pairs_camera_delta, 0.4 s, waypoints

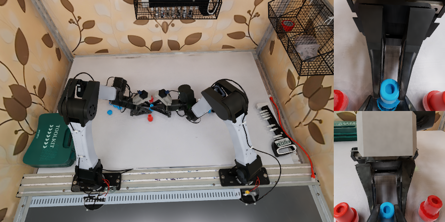R -69 -23 946, -97 5 22, 8 -85 53, 17. L -87 -11 968, 88 25 41, 1 84 -54, 37. Camera 831, -1 -52 -85

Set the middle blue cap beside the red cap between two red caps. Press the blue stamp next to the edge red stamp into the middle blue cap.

R: position x=-2 y=-2 z=-1 rotation rx=+0.3 ry=-0.3 rz=+0.5 grip=-14 | L: position x=+0 y=+0 z=+0 grip=+1
